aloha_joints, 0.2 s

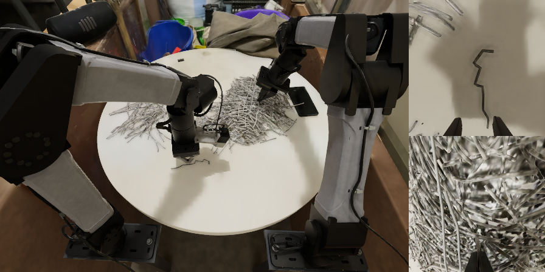R joints 3 127 105 -61 -17 19, 449 -152 63, 8 31 -95, -25 -91 -32, 3. L joints -35 95 58 -52 1 45, 225 75 46, 0 0 -100, -98 -17 0, 32. Camera -84 -2 549, 60 5 -80, 5 -100 -3
[-0.619, 1.659, 1.006, -0.909, 0.012, 0.778, 0.35, 0.051, 2.221, 1.825, -1.067, -0.301, 0.326, 0.03]

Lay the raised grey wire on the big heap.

[-0.616, 1.658, 1.005, -0.911, 0.014, 0.775, 0.36, 0.053, 2.217, 1.826, -1.066, -0.306, 0.330, 0.00]
